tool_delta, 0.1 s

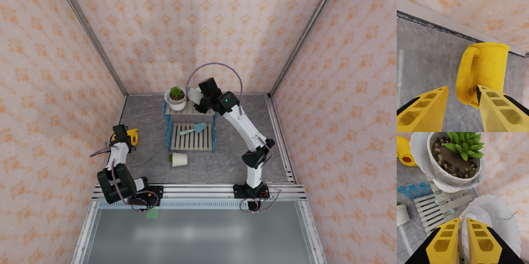R -10 643 538, -45 69 57, 42 -40 82, 10. L -455 898 417, -41 85 34, -14 -42 89, 45. Camera 985, 0 87 50, 100 1 0

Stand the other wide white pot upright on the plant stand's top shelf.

R495499498501498500490 L498501502499499499499
